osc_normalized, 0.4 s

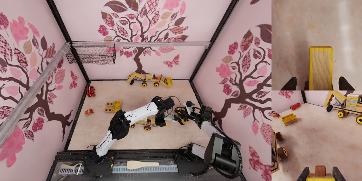R 285 -262 150, 62 73 -27, 74 -67 -11, 31. L 206 -134 118, -4 -26 -97, -98 20 -1, 59. Camera -123 63 887, 63 -1 -77, -2 -100 0

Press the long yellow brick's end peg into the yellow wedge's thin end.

[0.000, 0.000, 0.000, 0.000, 0.000, 0.000, 0.62, 0.002, -0.004, -0.005, 0.000, 0.000, 0.000, -0.29]
